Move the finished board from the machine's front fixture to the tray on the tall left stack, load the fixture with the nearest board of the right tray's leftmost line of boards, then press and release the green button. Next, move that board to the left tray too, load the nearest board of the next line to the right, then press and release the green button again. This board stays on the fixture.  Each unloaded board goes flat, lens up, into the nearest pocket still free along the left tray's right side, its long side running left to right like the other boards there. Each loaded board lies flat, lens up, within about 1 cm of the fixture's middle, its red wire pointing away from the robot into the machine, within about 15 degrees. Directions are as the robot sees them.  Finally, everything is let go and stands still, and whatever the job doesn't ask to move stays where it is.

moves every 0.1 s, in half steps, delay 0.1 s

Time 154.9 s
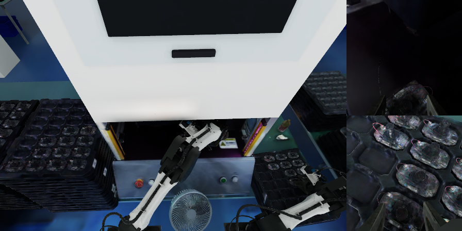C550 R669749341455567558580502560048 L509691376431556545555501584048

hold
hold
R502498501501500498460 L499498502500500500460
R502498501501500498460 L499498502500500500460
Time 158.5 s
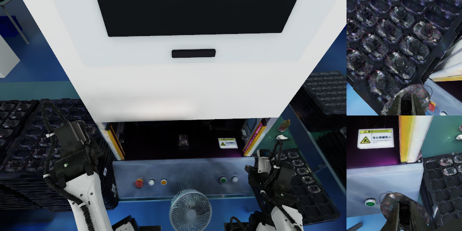C550 R581686332505569572600499493014 L413639332460575553581502558013

R437434541513552504500 L456424664532612512500
R423412557522554505500 L480430662530612510500
R398408570525556506500 L504440652529600509500
R384414572527560509500 L516450640525586508500
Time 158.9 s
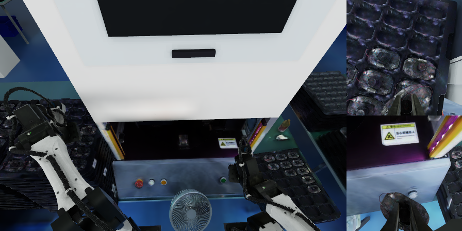C550 R562683334511575566599497487014 L401638355491574566598497518013

R374428571529566507500 L523458610523566505500
R370440565529566507500 L525462592523552505500
R369448563530566505500 L530464570524540504500
R370458559528564503500 L525464559524532504500
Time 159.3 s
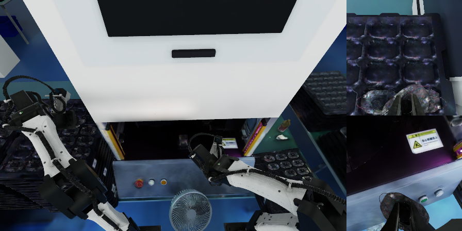C550 R536680343526574562594496466014 L399639367505574567600496497013

R381470558527560500500 L523462547524528504500
R394478556524556497500 L520462542524524504500
R430484562520550496500 L521460538524522504500
R460488567519544493500 L521460534523520501500
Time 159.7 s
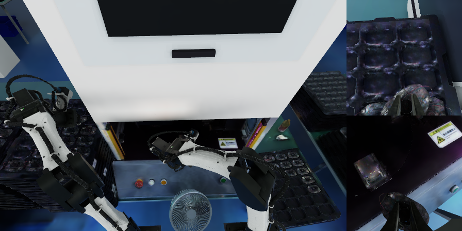C550 R513681353540571558582500443014 L398641370509574567600496492013

R489494560515536492500 L519456531525518502500
R501496555513528492500 L522456530523518501500
R514498547509522490500 L521454528522516503500
R512500540507516490500 L521454528522516503500
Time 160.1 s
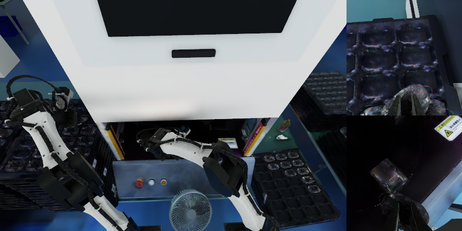C550 R509684361547570553573501432014 L398641371510574567599495491013

R510500528507510490500 L521454528522516503500
R507502523506508489500 L521456528522516503500
R507500517505506491500 L519460525520514502500
R507498519505504491500 L516470522518510502500
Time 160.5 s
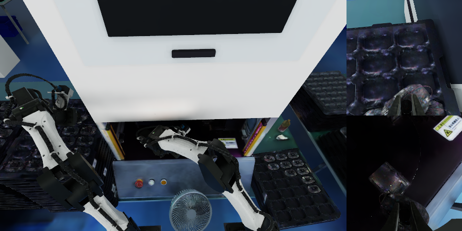C550 R509686363550570550571499430014 L400639372512571569599496487013

R508496515505504491500 L509474518514508502500
R508492515506502494500 L503480511511504504500
R506492514506502494500 L501486504508502502500
R508492515508502494500 L497490501
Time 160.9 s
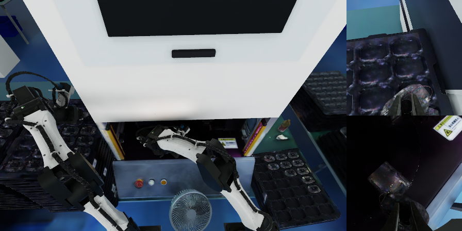C550 R509686363551570550571498430014 L401637374515567573599497483013

R508492515508502494500 L499494497
R508490515508502494500 L499496496
R506492514506502494500 L500498494
R505492512506502496500 L500498494
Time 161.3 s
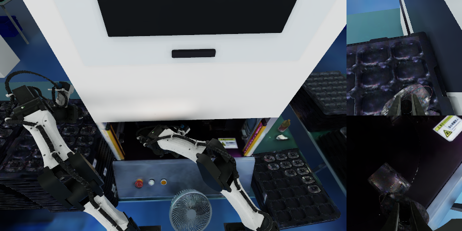C550 R509686364552569550571498429014 L401636375515566574598497483013

R502494507506502496500 L500498494
R503494503 L500498494
L500498494
L500498494
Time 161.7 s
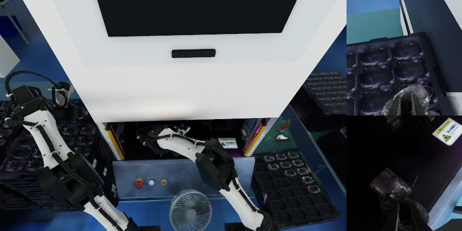C550 R510685365554567551570499428014 L401636375515566574598498483013

L501500496
L501502496
L501506498
L499506497
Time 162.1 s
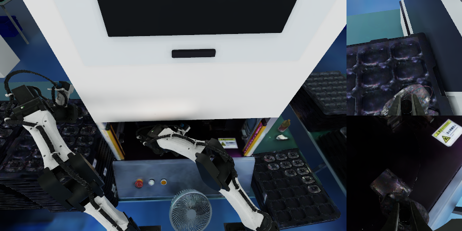C550 R510685365554567551570499428014 L401636374514566574598498483013

L501504498
L498502499
hold
R504516506496506499500 L514516502502524501500
R510532514496514494500 L530530505504550501500
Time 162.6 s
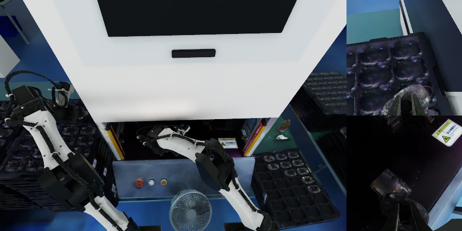C550 R510685365554567551570499428014 L401636374515566574598499481013

R513538525496518494500 L537542508504562501500
R521538528493520496500 L536554512501562498500
R521526526495518496500 L534562507498552493500
R518524523494514500500 L532554504496542492500
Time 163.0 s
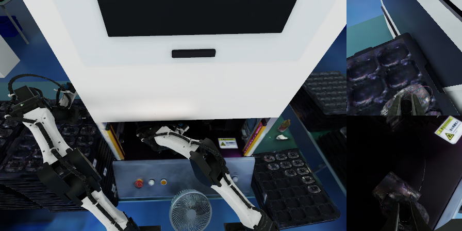C550 R510690371559565547563498423013 L405640376531565569589505455013

R514522515494510500500 L527544502497530491500
R511522512493508502500 L520538504495522488500
R508520509495506503500 L511540504494514487500
R506518506495506503500 L507544504490508486500
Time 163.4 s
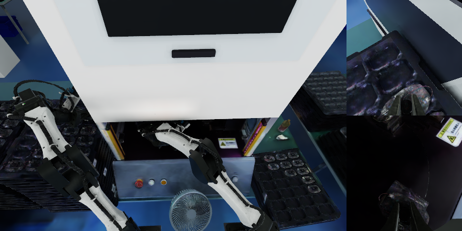C550 R511690374561565546561499421013 L406643376538565566583507445013

R507516504494504504500 L505544504488504484500
R505512504496504505500 L503542503488502484500
R504514501494502504500 L503540503488500486500
R502514501494502504500 L504536501488500486500
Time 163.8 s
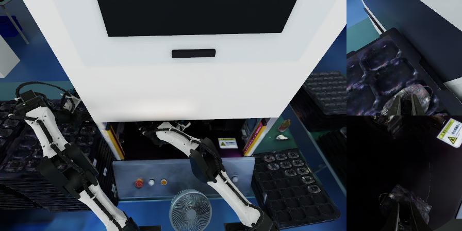C550 R512690375561565545560499420013 L406645377539565565583506444013

R499512497494500504500 L504532501488500486500
R499514497494500504500 L504534501488500486500
R499514497494500504500 L504532501490500486500
R499514497494500504500 L504532501490500486500
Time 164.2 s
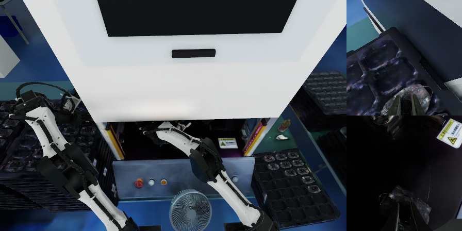C550 R512690375561565545560499420013 L406646377540565564583505444013

R499512497 L504526499491500489500
R498508499 L504514499494500492500
R496504501 L504500499
R496504501 L504496499
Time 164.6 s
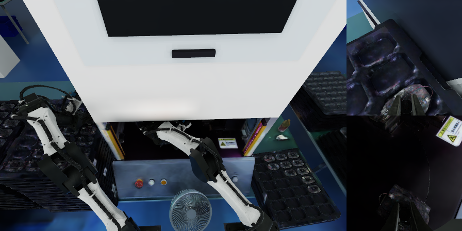C550 R512691375561566543559498420013 L406649377542566562583499444013

R496502501
R496502501
R496502501
R496502501
R496502501
R496502501
R496502501
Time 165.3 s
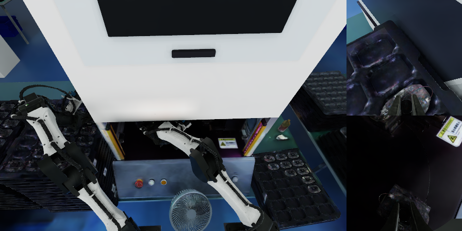C550 R512691375561566544560497420014 L407649377543566562583499444013

R496502501
L506474496505500504500
L509448490510500509500
L513426487513498513500
L516404482518498516500
L492402479515484518500
L466414476513470519500
L450426471506452513500
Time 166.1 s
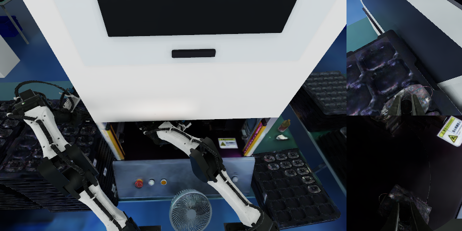C550 R512691375561566544560498420014 L408640375539564566585503447013

L439438468502440507500
L436442469500440506500
L439440474501444509500
L457452497503460509500
